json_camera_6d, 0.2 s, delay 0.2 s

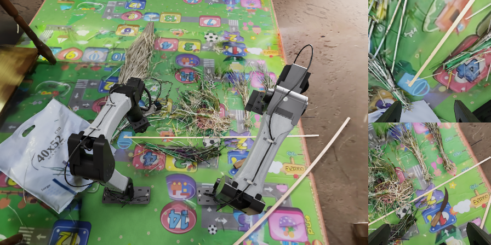R 281 -45 675, 23 -1 97, 89 41 -21, 92. L -194 13 870, 0 45 90, 55 75 -37, 62. Camera 915, 0 -47 -88
{"right": {"position": [0.281, -0.045, 0.675], "rotation": [0.399, -0.911, -0.100, 0.887, 0.412, -0.208], "gripper": 0.092}, "left": {"position": [-0.194, 0.013, 0.870], "rotation": [0.833, -0.496, 0.246, 0.554, 0.745, -0.372], "gripper": 0.062}}

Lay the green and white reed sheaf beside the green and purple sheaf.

{"right": {"position": [0.281, -0.045, 0.675], "rotation": [0.399, -0.911, -0.102, 0.887, 0.412, -0.208], "gripper": 0.092}, "left": {"position": [-0.260, -0.003, 0.889], "rotation": [0.674, -0.648, 0.353, 0.739, 0.593, -0.321], "gripper": 0.057}}
